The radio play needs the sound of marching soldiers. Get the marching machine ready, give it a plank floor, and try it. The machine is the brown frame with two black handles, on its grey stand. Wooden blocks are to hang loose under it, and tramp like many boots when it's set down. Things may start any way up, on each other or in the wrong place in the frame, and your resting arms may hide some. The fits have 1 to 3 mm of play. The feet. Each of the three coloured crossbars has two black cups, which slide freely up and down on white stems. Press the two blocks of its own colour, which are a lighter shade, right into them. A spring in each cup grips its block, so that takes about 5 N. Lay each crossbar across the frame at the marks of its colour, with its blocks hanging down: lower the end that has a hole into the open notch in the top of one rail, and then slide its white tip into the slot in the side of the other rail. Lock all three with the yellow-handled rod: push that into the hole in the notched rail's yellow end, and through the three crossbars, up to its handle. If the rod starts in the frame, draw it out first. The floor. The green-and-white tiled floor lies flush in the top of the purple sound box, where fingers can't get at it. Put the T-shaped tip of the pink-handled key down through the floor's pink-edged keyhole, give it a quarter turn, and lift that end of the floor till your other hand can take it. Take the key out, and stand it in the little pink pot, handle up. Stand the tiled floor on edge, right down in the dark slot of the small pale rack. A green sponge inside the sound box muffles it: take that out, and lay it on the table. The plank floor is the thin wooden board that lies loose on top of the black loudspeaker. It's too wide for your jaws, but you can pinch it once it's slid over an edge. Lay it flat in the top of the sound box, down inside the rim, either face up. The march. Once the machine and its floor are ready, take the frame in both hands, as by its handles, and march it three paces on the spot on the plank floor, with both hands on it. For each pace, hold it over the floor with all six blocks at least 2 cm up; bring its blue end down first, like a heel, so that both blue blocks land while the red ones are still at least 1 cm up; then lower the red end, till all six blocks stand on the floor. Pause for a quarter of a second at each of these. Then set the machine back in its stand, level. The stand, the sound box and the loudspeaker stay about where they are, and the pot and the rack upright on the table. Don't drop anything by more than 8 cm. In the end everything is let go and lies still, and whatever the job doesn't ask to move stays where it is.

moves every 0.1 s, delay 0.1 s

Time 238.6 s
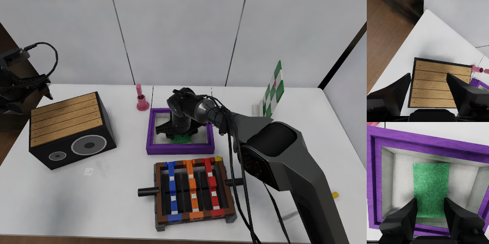C553 R498656353496598518598500519054 L391616357495594534585487551084

R501499505502500500460
R500499504502500501460
R500499503
hold
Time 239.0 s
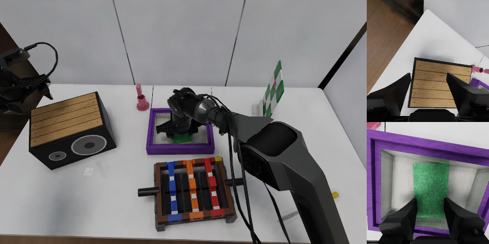C553 R498656354496598519598500519054 L391616357495594534585487551084

hold
hold
hold
hold
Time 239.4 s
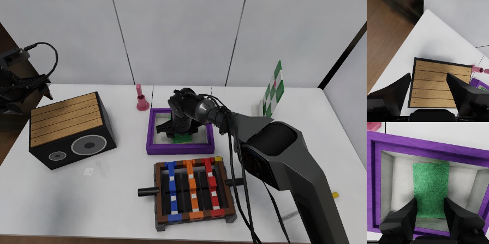C553 R498656355496598520598500519054 L391616357495594534585487551084

hold
hold
hold
R499492500
R498486500
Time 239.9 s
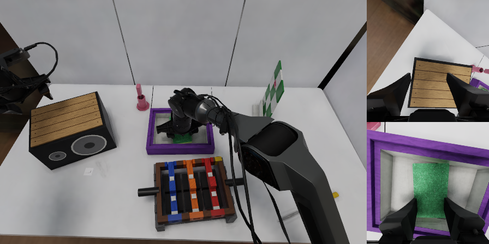C553 R498656354496598520598500519054 L391616357495594534585487551084

R499480500
R500477500
R502474499
R504473500
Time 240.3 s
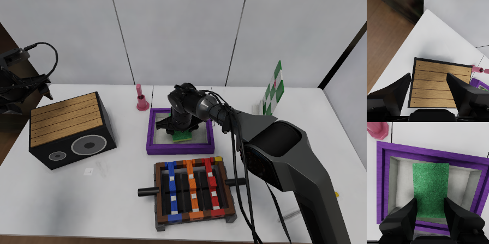C553 R498651355496598521598500518054 L391616357495594534585487551084

R511470502501499501490
R518468505
R524474506502499502490
R529483505502499502490
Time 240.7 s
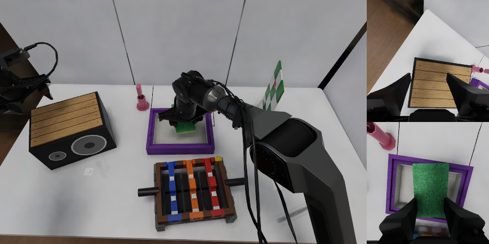C553 R502641357494597524598501518054 L391616357495594534585487551084

R535493500
R537498499502499502490
R533499499
R533502495
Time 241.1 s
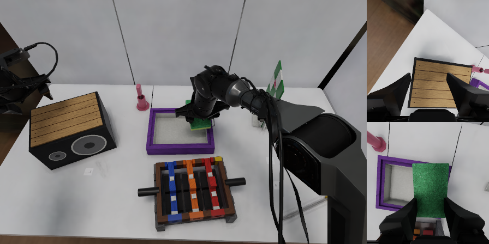C553 R515638357494597525598501518054 L391616357495594534585487551084

R534504492501499501490
R536507488
R523505492
R521507490
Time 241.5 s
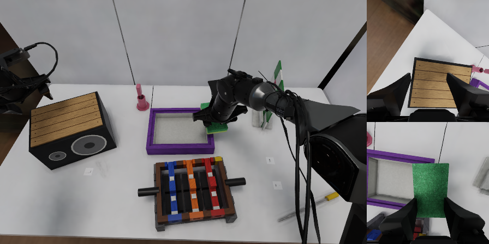C553 R528639354494596526598501518054 L391616357495594534585487551084

R523510486500499500490
R529513481
R521510487499500500490
R519511486499500500490
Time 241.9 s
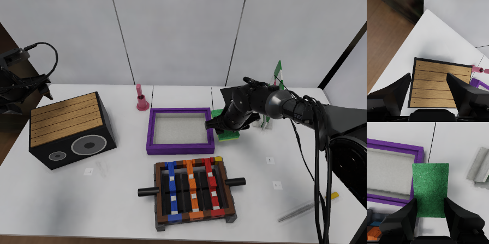C553 R537642348495597526598500518054 L391616357495594534585487551084

R520513482498500500490
R524516477497500499490
R517512484
R513513486
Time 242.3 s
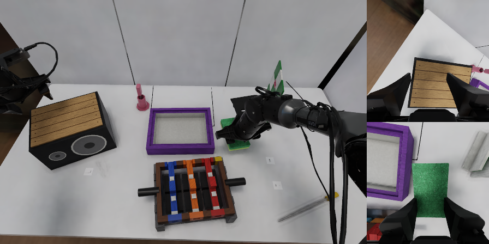C553 R545646342497597523598499518054 L391616357495594534585487551084

R510514488499500501490
R510515487498500500490
R508512490
R504512494
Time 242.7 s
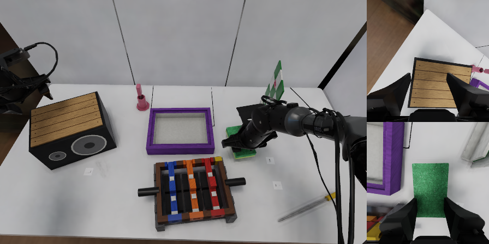C553 R549651337497598521598499518054 L391616357495594534585487551084

R501512498
R500512499
R500513499
R500513498
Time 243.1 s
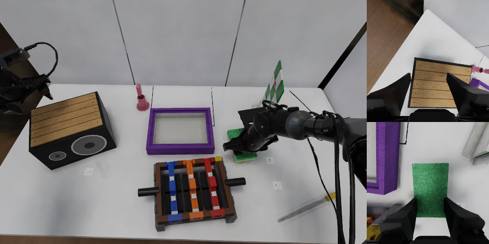C553 R550653336497598522599499517054 L391616357495594534585487551084

R500513498
R500513498
R500513499
R500510499
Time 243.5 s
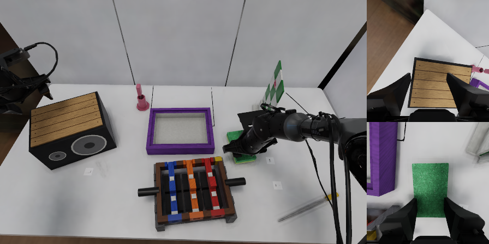C553 R550656336496598522598500517054 L391616357495594534585487551084

R500507499
R500505499
R500505498
R500504499
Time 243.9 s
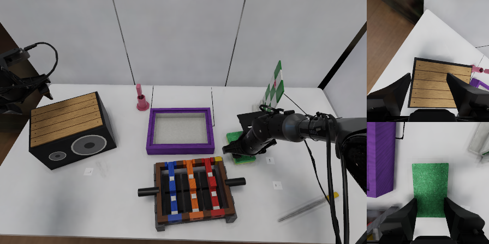C553 R550657336496598521598500517054 L391616357495594534585487551084

R500503499
hold
hold
hold
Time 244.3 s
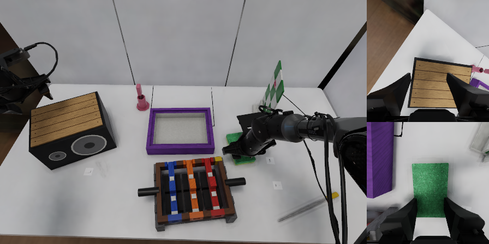C553 R550658336497598521598500518054 L391616357495594534585487551084

hold
R500500500499500500533 L501508499
R500500500500500500533 L501515498
R500490498500500500526 L502523497
R501481496500500500506 L502526497
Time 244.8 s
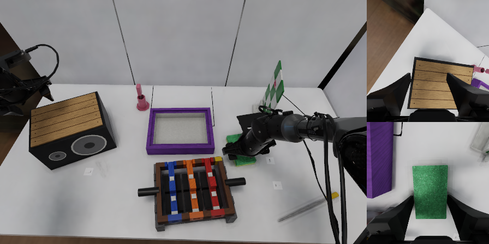C553 R550658335497598521598500518082 L391618357495594533585487551084

R501469493 L502522498
R501461490 L501518500
R497464495501497500460 L501514501
R494468502503495500460 L501513500
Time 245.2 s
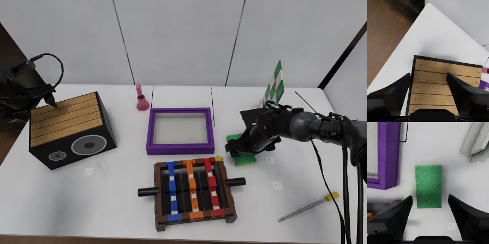C553 R551650334497598521598499518078 L391623356494594534585487551084

R488475517508490499465 L501512500
R484479528512486499484 L502510500
R480481535515483498495 L501509499
R479482540517482498500 L502508499
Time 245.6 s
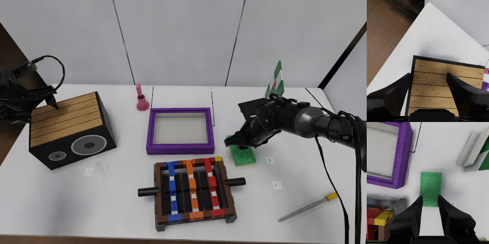C553 R548643339496596528596496527036 L391625356494594534585487551084

R476483540518481497500 L504507501
R475483539518480497500 L507507502
R473482538518480496500 L512506507
R472482537518480496500 L516506511
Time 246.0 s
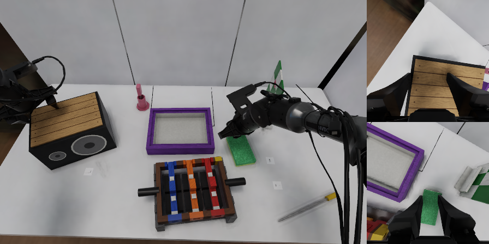C553 R543640349493591542590488542036 L391625356494594534585487551084

R470481534518481496500 L518505514
R469481533518481496500 L519504515
R467480530518481496500 L521505514
R466480529518480496500 L521504513
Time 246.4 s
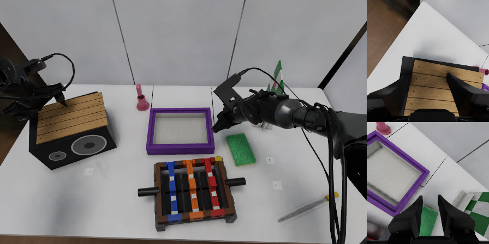C553 R534636361486582556577473558036 L396626360495594535585486551085

R465479527518480496500 L521504512
R465479525518480496500 L522505511
R464480522518481496500 L516505507
R462480520518481496500 L510506502
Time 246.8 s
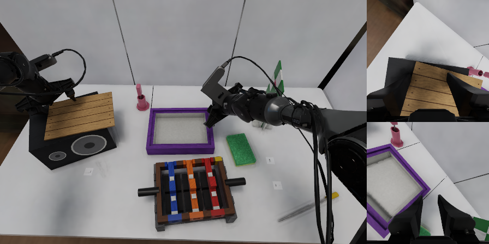C553 R525632370477572566561459567036 L402625365494593536585486551085

R461480518518481496500 L505506499
R460480516518481496500 L503506498
R460480513518481496500 L503506498
R459481511518481496500 L503506498
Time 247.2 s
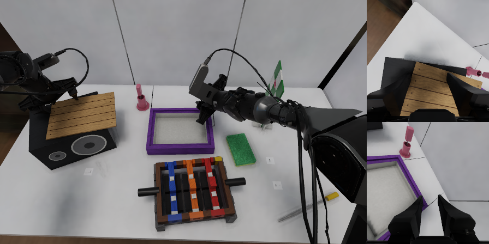C553 R515629375467563570546446570036 L403625365494593536585486551085

R459482508518481497500 L503505498
R458482506519481497500 L503504499
R458483503519481497500 L502503499
R457483501519481497500 L502503499
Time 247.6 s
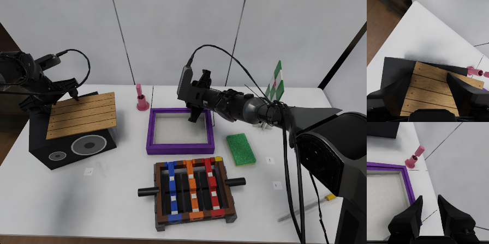C553 R502626378454551572526430567036 L404626365494594535585487550085

R457484498518481497500 L502503499
R457485496518481498500 L501503499
R458486493518481498500 L501502499
R458487491519481498500 L501502499
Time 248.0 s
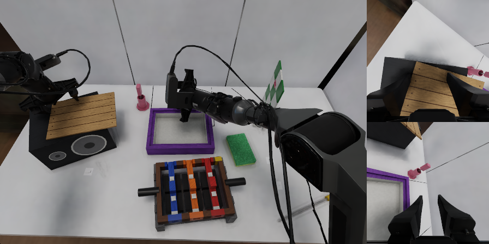C553 R490625378441541569509418557036 L404626365494594535585487550085

R458488488519481498500 L501502499
R458489486519481499500 L501502499
R459491483518481499500 L501502499
R459492481518481500500 L501502499
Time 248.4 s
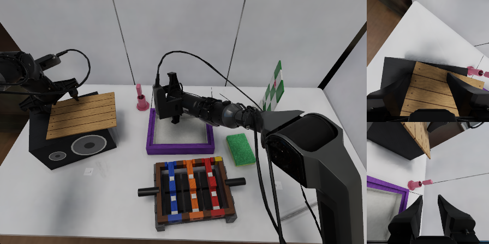C553 R479625376430533563496410543036 L404626365494594535585487550085

R460493478518481500500 L501502499
R461493476518481501500 L501502499
R465494476517482501500 L501502499
R469494477516484502500 L501502499
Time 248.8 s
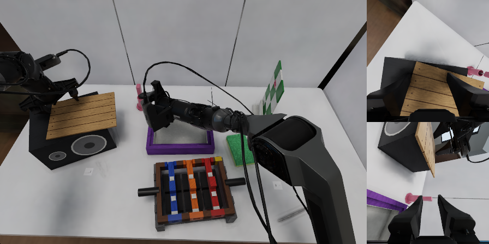C553 R465626369416524550486404523036 L404626365494594535585487550085

R474494480513487502500
R483492487509492502500
R486492490507493502500
R487492490507494503500
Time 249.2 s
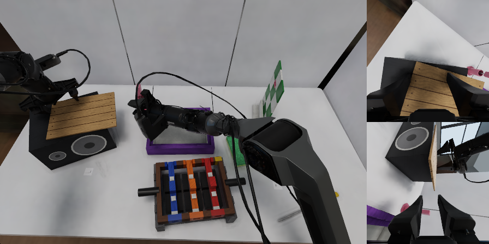C553 R458627363410519540484402509036 L404626365494594535585487550085

R488493490507494503500
R488493490506494503500
R489493491505495502500
R489492492505495502500
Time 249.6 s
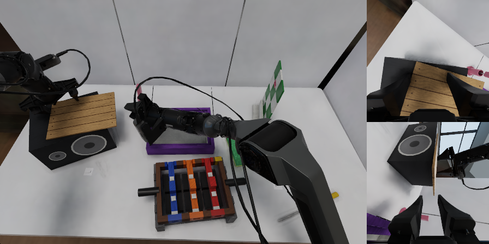C553 R456628361408516536484401504036 L404626365494594535585487550085

R489492492505495502500
R489492492505495503500
R492492494504497502500
R494491496503498502500
